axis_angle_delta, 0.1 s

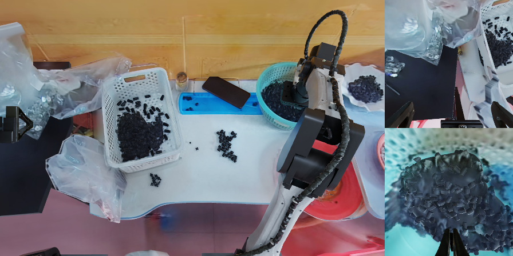R 483 -425 50, 31 -7 -95, -24 -97 -1, 6. L 273 272 297, 45 0 -89, -2 -100 -1, 93. Camera 40 -101 728, 46 0 -89, -1 -100 0

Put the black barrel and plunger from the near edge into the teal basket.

right position: 0.2 -0.2 0.0; rotation: -0.79 -0.27 -0.54 0.7; gripper: 0.0
